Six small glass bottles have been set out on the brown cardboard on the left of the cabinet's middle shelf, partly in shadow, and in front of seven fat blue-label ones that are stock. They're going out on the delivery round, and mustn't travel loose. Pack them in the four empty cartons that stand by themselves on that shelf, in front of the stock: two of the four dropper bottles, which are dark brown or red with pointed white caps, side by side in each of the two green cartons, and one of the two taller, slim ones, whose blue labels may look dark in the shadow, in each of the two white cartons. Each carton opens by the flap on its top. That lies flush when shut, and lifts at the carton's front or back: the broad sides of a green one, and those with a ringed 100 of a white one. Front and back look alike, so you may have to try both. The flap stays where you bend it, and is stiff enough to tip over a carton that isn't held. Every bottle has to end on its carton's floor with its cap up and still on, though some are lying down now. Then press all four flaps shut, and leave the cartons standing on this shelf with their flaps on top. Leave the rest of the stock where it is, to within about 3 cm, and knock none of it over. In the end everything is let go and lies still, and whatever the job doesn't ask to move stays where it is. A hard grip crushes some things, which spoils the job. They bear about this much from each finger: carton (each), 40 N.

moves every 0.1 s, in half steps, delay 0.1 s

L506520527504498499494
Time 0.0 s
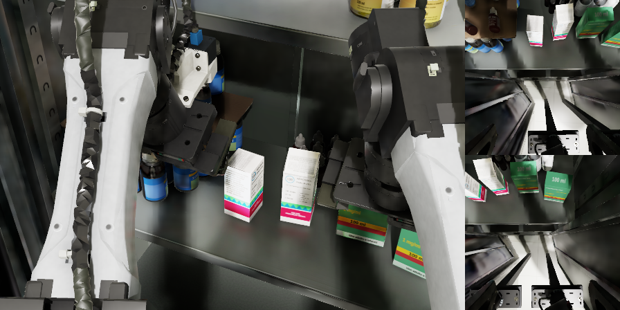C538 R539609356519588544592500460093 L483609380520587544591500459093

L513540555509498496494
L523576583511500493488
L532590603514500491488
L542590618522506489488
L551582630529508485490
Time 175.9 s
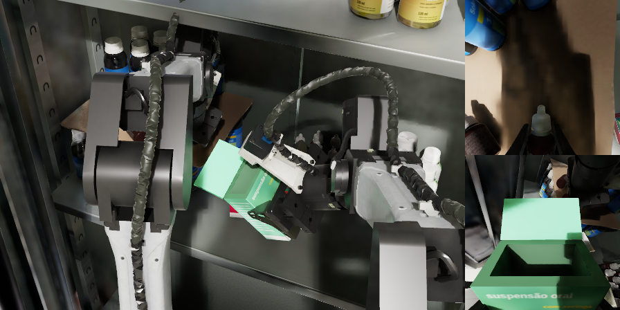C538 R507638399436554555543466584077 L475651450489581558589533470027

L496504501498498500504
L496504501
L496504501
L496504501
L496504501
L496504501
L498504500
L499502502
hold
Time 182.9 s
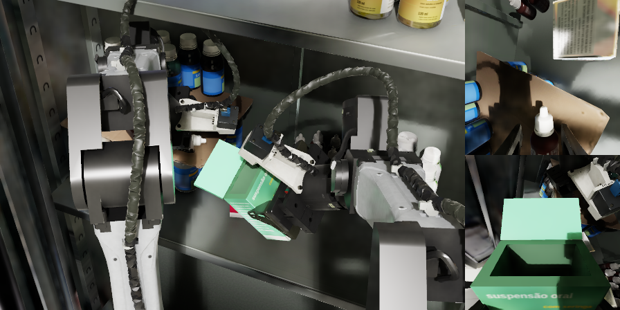C538 R507638399436554555543466584076 L479649445531581549489554417042

L501486504511470537500
L502486501511468537500
L502484501512468536500
L514486499512474532500
L526486498511478528500
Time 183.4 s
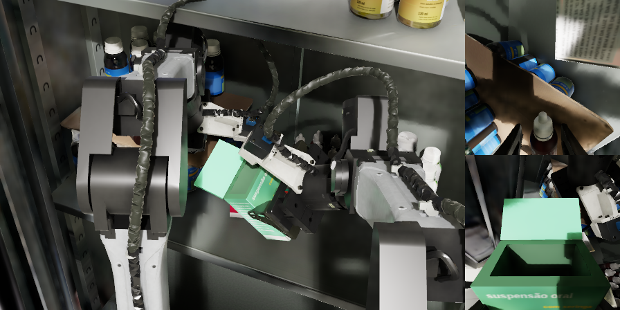C538 R507638399436554555543466584076 L479650445501584554489554416042

L524486498510486516500
L522486499510492506500
L523488501507498496500
L527488502508502492500
L528488504508504492500
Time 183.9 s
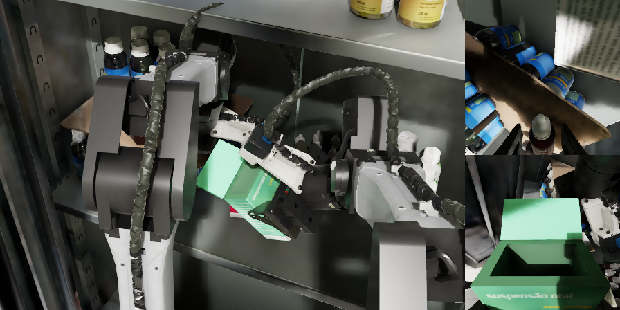C538 R507638399436554555543466584076 L479649444485582554489553416042

L530488503508504492500
L523486503506504492500
L523488503506504492500
L521488503504506493500
L521488503504506493500
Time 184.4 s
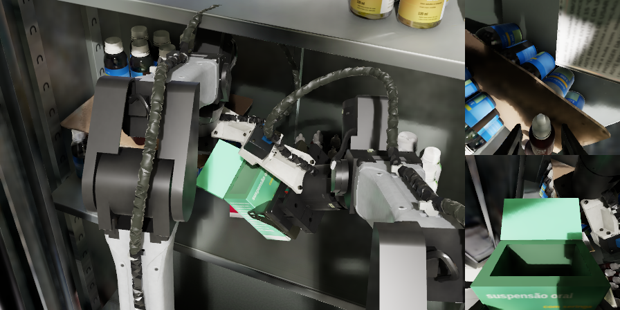C538 R507638399436554555543466584076 L479649444484582555490554417042

L519490504504506493500
L515490505504504493500
L512490506503504495500
L505492505
L501490506
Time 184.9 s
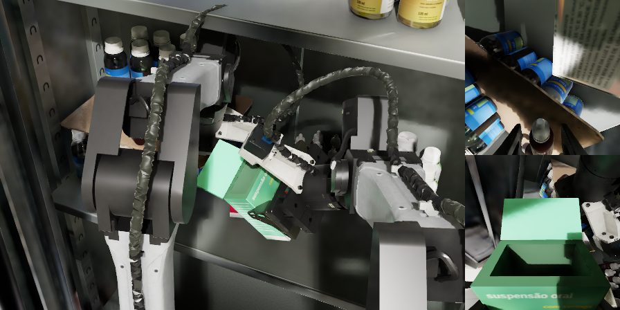C538 R507638399436554555543466584076 L482649443487582555490555417042

L501490506
L499490506
L499490504
L499490504
L497492505
L497492505
L496492507
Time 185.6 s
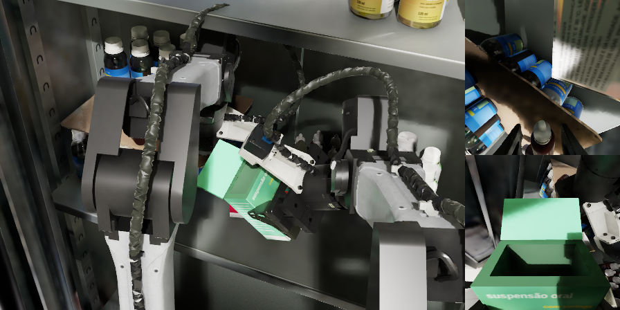C538 R507638399436554555543466584076 L482649443488583555489554417042

L495492505
L493494506504494501494
L489494505504490501494
L490498509506490501491
L491502514506492501495
L491508514505494503500
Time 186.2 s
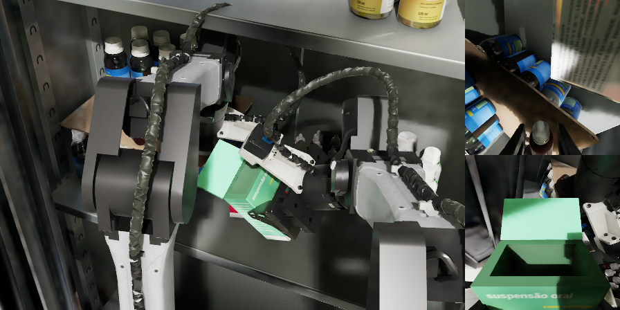C538 R507638399436554555543466584076 L482649443488583555491554416034

L491512514505494503500
L491512514505494503500
L489512515505494503500
L491512512505494503500
L491512512503494503500
